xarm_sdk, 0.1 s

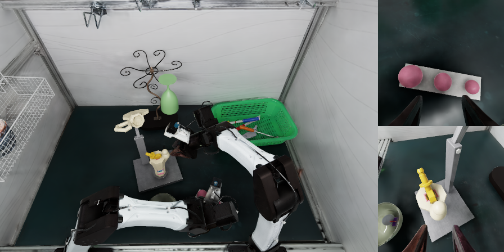R 334 -12 185, 8 78 -62, 99 -13 -3, 35. L 160 -157 74, 56 -29 -77, -37 -93 8, 58. Camera -140 -65 878, 65 0 -76, -1 -100 0
right.set_servo_cartesian([333.6, -12.2, 184.7, -176.9, -51.8, 79.9])
right.set_gripper_position(318)
left.set_servo_cartesian([160.1, -157.2, 73.9, 174.3, -39.0, -18.1])
left.set_gripper_position(528)

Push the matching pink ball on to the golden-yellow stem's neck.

right.set_servo_cartesian([333.5, -12.3, 184.9, -177.0, -51.8, 80.0])
right.set_gripper_position(315)
left.set_servo_cartesian([158.7, -156.9, 64.8, 178.8, -39.8, -19.0])
left.set_gripper_position(538)
